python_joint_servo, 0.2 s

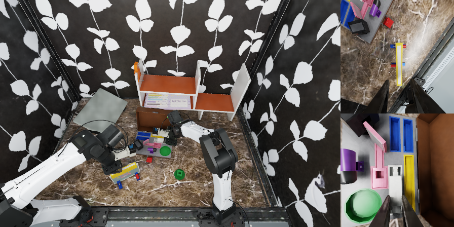R joints 27 115 77 -29 -18 -53, 380 -46 36, 20 45 -87, 98 -14 15, 22. L joints -39 71 66 -75 4 23, 168 156 164, 8 -17 -98, -89 -46 0, 44. Camera -131 -64 882, 65 -1 -76, 0 -100 2
right.servo_j([0.478, 2.007, 1.349, -0.502, -0.322, -0.928])
right.gripper.move(0.022)
left.servo_j([-0.678, 1.235, 1.148, -1.314, 0.067, 0.410])
left.gripper.move(0.044)

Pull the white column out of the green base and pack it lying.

right.servo_j([0.476, 2.010, 1.341, -0.495, -0.313, -0.933])
right.gripper.move(0.037)
